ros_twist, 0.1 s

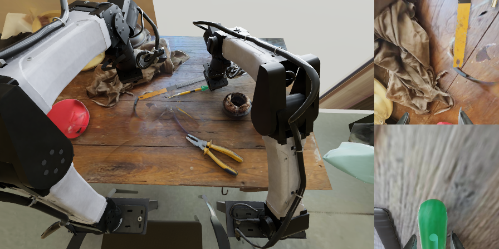R 481 -80 17, 13 5 -99, -94 -30 -14, 31. L 427 196 144, 30 14 -94, -87 -35 -33, 45. Camera 65 7 580, 39 1 -92, 2 -100 0

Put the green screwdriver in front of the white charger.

right_twist: {linear: {x: 0.012, y: 0.002, z: 0.040}, angular: {x: 0.00, y: -0.03, z: 0.00}}
right_gripper: {position: 0.058}
left_twist: {linear: {x: 0.000, y: 0.000, z: 0.000}, angular: {x: 0.00, y: 0.00, z: 0.00}}
left_gripper: {position: 0.046}
